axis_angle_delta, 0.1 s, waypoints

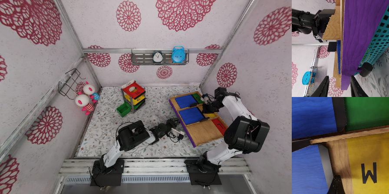R 337 -393 131, 19 11 -98, 11 -99 -9, 0. L 277 -181 119, 57 -82 -1, 0 1 -100, 39. Camera -61 61 800, 64 0 -77, -1 -100 0

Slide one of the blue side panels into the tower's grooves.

right position: -1.0 3.6 -0.6; rotation: 0.55 0.83 -0.05 2.8
left position: 0.0 0.0 -0.1; rotation: -0.34 0.61 0.71 0.4; gripper: 4.0
